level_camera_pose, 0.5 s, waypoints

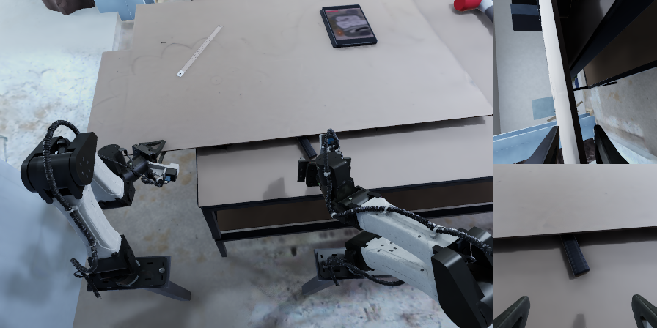R 199 755 414, -3 55 83, 100 -1 4, 94. L -275 803 489, 48 33 81, -15 94 -29, 33. Camera 844, -1 88 47, 100 1 0
R550689353497555583600499504094 L431701372548533581485594471033

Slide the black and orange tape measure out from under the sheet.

L431695375548526584484596479000
